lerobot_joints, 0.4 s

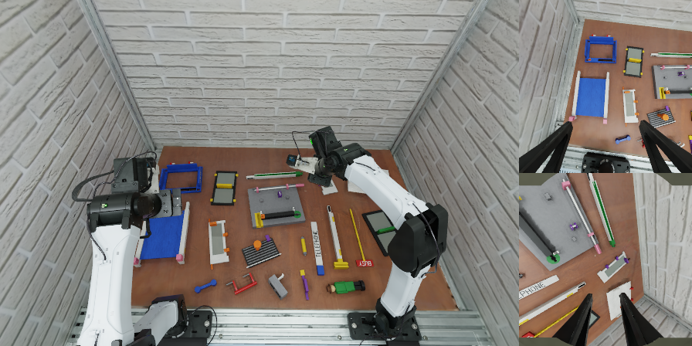R joints 27 107 102 -56 11 -52, 432 -127 207, 50 4 -86, 84 -27 47, 37. L joints 8 63 78 -72 0 0, 249 339 291, 55 8 -83, 14 -99 0, 88. Camera -121 68 897, 62 0 -78, 1 -100 1
{"right_j1.pos": 26.6, "right_j2.pos": 107.4, "right_j3.pos": 101.7, "right_j4.pos": -55.8, "right_j5.pos": 11.0, "right_j6.pos": -51.7, "right_grip.pos": 41, "left_j1.pos": 7.8, "left_j2.pos": 63.0, "left_j3.pos": 78.4, "left_j4.pos": -72.1, "left_j5.pos": -0.4, "left_j6.pos": -0.1, "left_grip.pos": 100}

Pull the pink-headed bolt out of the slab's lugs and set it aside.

{"right_j1.pos": 25.2, "right_j2.pos": 116.4, "right_j3.pos": 104.2, "right_j4.pos": -50.4, "right_j5.pos": 7.7, "right_j6.pos": -66.9, "right_grip.pos": 41, "left_j1.pos": 7.8, "left_j2.pos": 63.0, "left_j3.pos": 78.4, "left_j4.pos": -72.1, "left_j5.pos": -0.4, "left_j6.pos": -0.1, "left_grip.pos": 100}
